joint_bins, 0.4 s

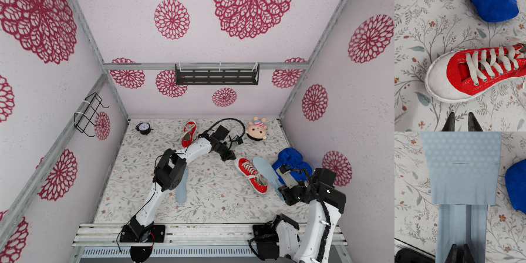R joints -35 42 50 -80 -25 -53, 142 -315 174, 47 20 -86, 39 -92 0, 7. L joints -43 134 111 -34 33 21, 355 -150 96, -2 -71 -70, -96 -18 22, 14. Camera -122 57 890, 64 0 -77, 0 -100 0

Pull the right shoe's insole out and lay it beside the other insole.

174 116 122 141 146 179 0 136 107 106 122 119 125 73
